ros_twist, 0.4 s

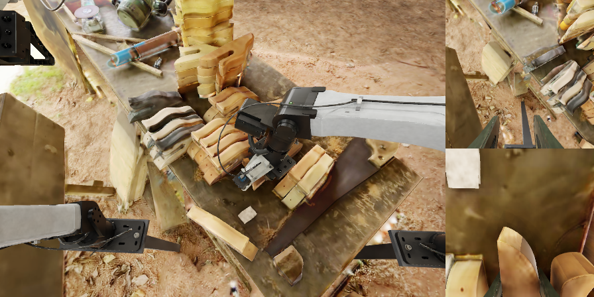R 171 7 29, -12 9 -99, 73 68 -2, 33. L 273 464 307, 48 2 -88, 3 -100 -1, 38. Camera -41 99 556, 47 4 -88, 4 -100 -2

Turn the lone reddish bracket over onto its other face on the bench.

right_twist: {linear: {x: 0.000, y: -0.001, z: 0.000}, angular: {x: 0.01, y: 0.01, z: 0.01}}
right_gripper: {position: 0.000}
left_twist: {linear: {x: 0.000, y: 0.000, z: 0.000}, angular: {x: 0.00, y: 0.00, z: 0.00}}
left_gripper: {position: 0.037}
